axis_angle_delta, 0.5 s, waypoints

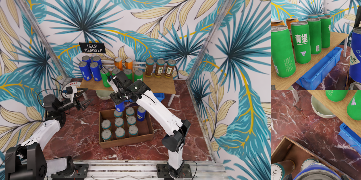R 331 33 304, 46 41 -79, 68 -74 1, 56. L 350 205 292, 56 -83 2, -83 -56 -4, 86. Camera -98 -59 896, 63 -2 -78, 0 -100 2

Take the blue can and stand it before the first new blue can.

right position: 1.6 -9.1 1.4; rotation: 0.17 -0.07 0.98 22.0; gripper: 4.4
left position: -4.6 -13.3 -0.8; rotation: -0.01 0.23 -0.97 15.0; gripper: 8.6
